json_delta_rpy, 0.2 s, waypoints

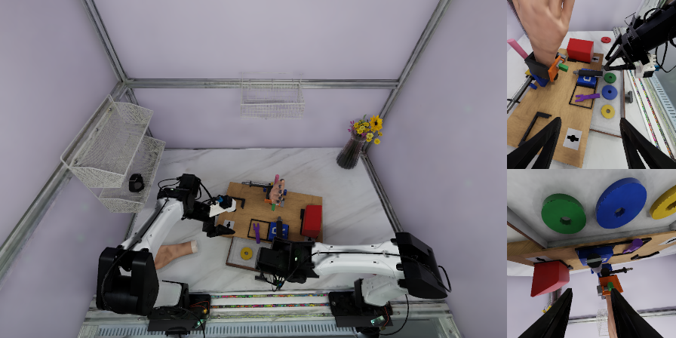R 174 -51 118, 69 -3 -72, 21 96 16, 50. L 232 131 177, -1 -84 -54, -100 1 0, 80. Camera -119 71 883, 63 -2 -77, -2 -100 1

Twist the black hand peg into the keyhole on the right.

{"right": {"position": {"x": -7.1, "y": 6.4, "z": -7.5}, "rotation": {"roll": -6.9, "pitch": 2.0, "yaw": 7.9}}, "left": {"position": {"x": -0.1, "y": -0.1, "z": 0.2}}}
